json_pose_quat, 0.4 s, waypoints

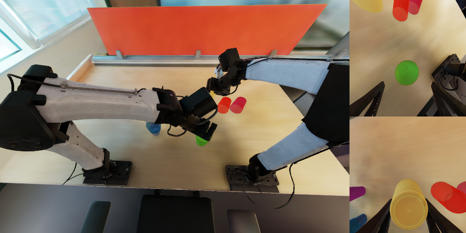R 387 -172 137, 46 22 -86, -1 -97 -25, 61. L 152 -95 147, 26 -49 -83, -60 -76 26, 94. Camera -86 -1 567, 58 4 -82, 4 -100 -2
{"right": {"position": [0.387, -0.172, 0.137], "rotation": [0.120, -0.964, 0.034, -0.234], "gripper": 0.061}, "left": {"position": [0.152, -0.095, 0.147], "rotation": [0.204, 0.915, -0.282, 0.205], "gripper": 0.094}}

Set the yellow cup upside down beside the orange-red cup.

{"right": {"position": [0.380, -0.190, 0.106], "rotation": [0.025, -0.977, 0.010, -0.212], "gripper": 0.055}, "left": {"position": [0.142, -0.095, 0.131], "rotation": [0.103, 0.913, -0.318, 0.234], "gripper": 0.095}}
